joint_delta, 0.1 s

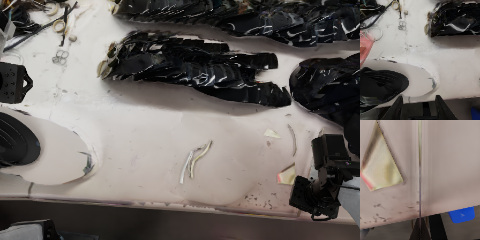R joints 4 76 38 -54 0 19, 174 -288 33, -5 1 -100, -26 -97 1, 2. L joints 12 78 98 -83 6 12, 281 342 307, 46 -1 -89, -2 -100 0, 45. Camera 10 -5 858, 39 5 -92, 12 -99 0

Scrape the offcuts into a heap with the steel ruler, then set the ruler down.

R499493500499496496498 L500500500500500500501
